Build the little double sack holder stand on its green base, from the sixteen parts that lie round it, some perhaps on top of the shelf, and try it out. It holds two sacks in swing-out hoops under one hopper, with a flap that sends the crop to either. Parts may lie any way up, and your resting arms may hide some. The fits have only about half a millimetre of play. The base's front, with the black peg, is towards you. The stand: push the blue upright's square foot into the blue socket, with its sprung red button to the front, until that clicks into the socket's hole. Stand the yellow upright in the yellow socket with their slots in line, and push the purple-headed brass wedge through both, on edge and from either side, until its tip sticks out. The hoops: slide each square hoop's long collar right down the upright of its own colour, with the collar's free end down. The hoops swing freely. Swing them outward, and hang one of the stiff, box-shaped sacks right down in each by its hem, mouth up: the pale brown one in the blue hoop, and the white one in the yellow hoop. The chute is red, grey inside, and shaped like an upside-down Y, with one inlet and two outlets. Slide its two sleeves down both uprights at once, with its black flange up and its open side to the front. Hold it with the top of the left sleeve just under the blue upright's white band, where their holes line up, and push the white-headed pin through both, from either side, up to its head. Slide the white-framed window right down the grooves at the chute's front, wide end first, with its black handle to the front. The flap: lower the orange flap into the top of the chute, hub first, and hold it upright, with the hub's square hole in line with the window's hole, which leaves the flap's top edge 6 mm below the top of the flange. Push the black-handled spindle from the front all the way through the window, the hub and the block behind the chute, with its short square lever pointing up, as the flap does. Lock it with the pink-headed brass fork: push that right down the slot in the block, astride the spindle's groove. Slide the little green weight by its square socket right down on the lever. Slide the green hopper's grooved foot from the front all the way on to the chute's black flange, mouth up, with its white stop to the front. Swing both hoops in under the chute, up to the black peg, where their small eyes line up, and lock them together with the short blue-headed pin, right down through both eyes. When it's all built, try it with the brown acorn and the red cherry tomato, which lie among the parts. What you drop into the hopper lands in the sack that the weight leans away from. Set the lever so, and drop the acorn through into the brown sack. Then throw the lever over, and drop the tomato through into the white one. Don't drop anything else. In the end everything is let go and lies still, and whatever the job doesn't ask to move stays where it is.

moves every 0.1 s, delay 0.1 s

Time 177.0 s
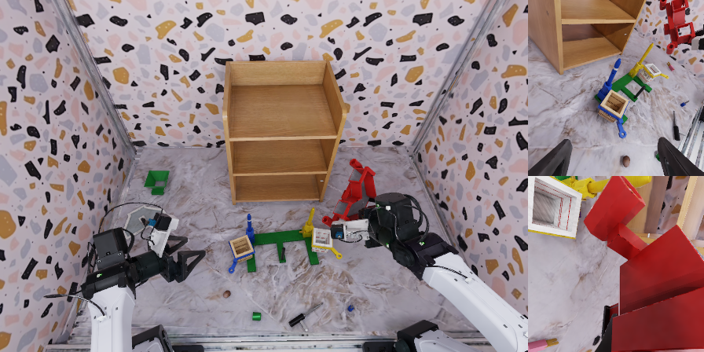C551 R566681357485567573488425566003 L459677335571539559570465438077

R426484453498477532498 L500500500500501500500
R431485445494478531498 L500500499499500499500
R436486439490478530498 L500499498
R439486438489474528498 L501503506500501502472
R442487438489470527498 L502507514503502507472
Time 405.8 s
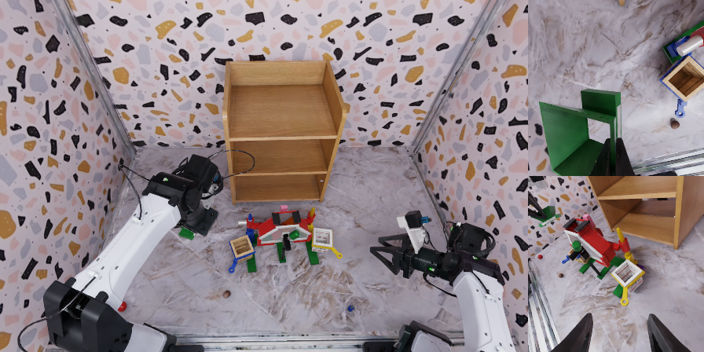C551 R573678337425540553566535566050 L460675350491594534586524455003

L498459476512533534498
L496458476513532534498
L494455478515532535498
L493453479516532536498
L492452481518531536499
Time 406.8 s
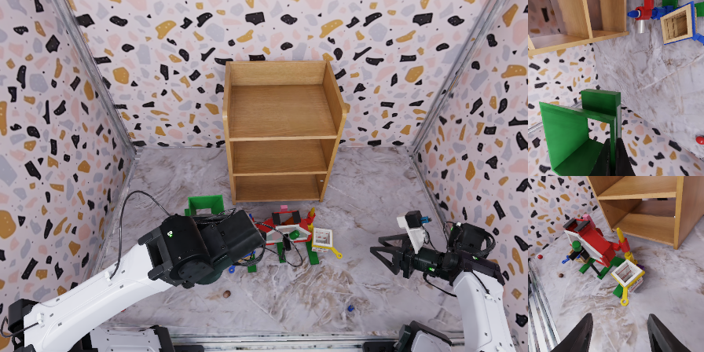C551 R573678337425540553566535566050 L473647332486564575497576435003

L577520503492506482498
L586528502487504477498
L586532499484503475498
L585533496483502475499
L575531497484501477499
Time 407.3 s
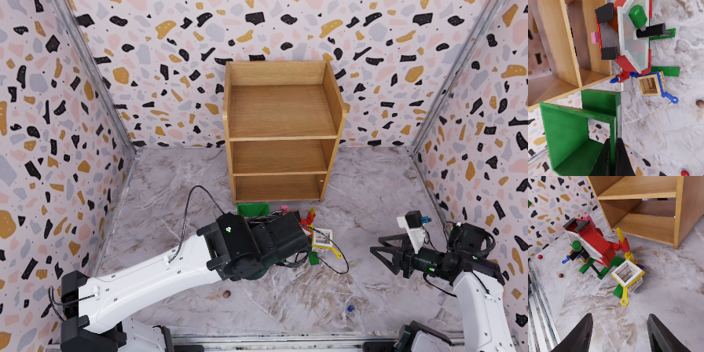C551 R573678337425540553566535566050 L499657333502574567501567426003

L567528499486500479499
L552523503489502485499
L543518507492505490498
L526514511495503494498
L513512515497500498498
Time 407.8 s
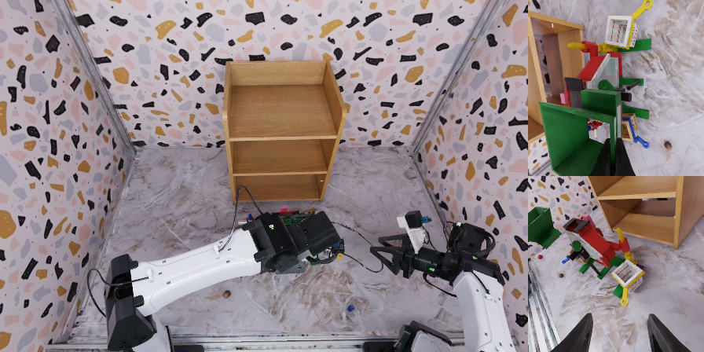C551 R573678337425540553566535566050 L519669333514583555508554416003

L506507511
L506504507
L507501503
L506499503500501497499
L506499503500501497499
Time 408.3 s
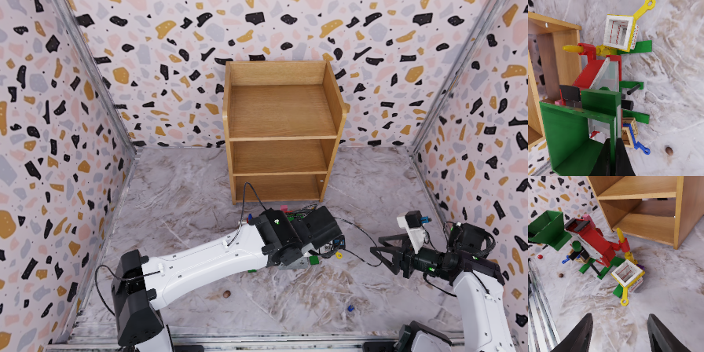C551 R573678337425540553566535566050 L520672336513584553508552415003

L506499503500501497499
L505500502
L504500501
L502500501
hold
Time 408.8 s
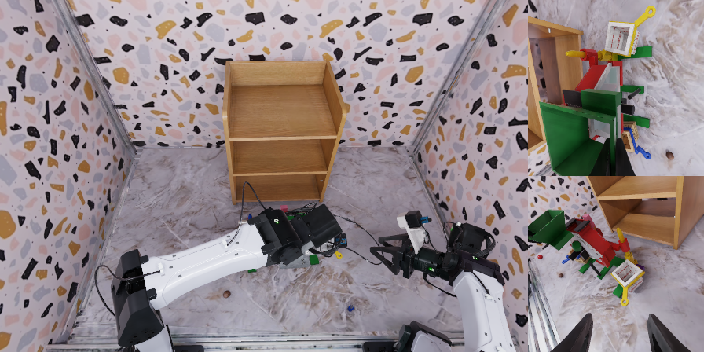C551 R573678337425540553566535566050 L521671336516583553509552415003

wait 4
L499503500498499501499
L498505500495499501499
L497505504496498501499
L495504506496497501498
L495502503498498502498
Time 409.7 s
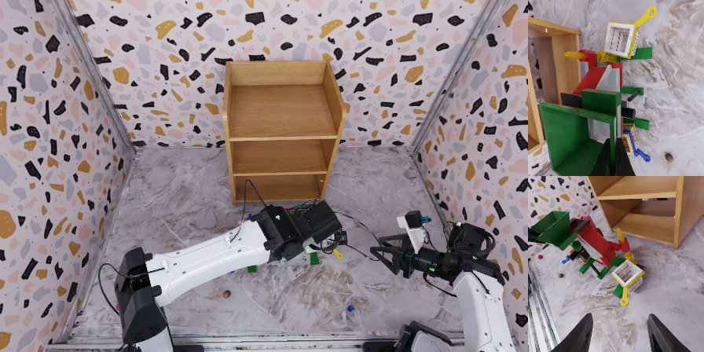C551 R573678337425540553566535566050 L522672338516585551510550414003

L496501500
L496501497
L496501497
L497501497
L497501497
L497500498
